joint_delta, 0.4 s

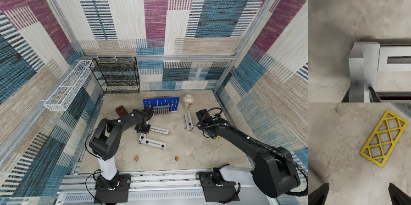R joints 15 78 48 -46 29 60, 275 -314 95, 33 -41 -85, -75 -66 3, 90. L joints -30 109 72 -52 -1 -14, 297 135 29, 1 0 -100, -28 -96 0, 26. Camera -46 56 799, 63 -1 -77, -3 -100 -1

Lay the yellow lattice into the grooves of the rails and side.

R421574484555579598501 L501508494507502498499
